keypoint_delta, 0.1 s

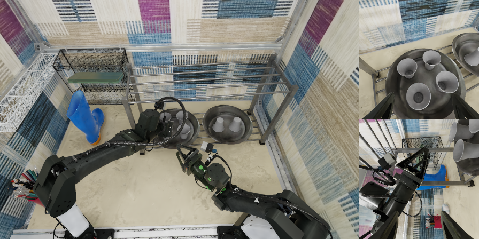R -9 667 380, -69 -6 72, -5 100 4, 61. L -81 671 534, 30 51 81, 94 -3 -34, 80. Camera 885, -1 78 63, 100 1 0

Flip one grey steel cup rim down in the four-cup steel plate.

R500500500500504500500495500 L499516509492529485493524486
